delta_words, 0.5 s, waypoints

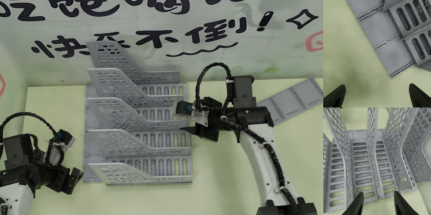R 64 892 313, -72 66 21, 16 -14 98, 46. L -263 974 203, 28 90 33, 89 -11 -45, 93. Camera 1050, 0 93 36, 100 0 0

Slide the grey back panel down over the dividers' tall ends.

R left 49 down 46 away 27 tipnear 9 ccw 13 tipright 3 close 1 L left 10 up 11 away 11 tipnear 6 ccw 25 tipleft 3 open 1
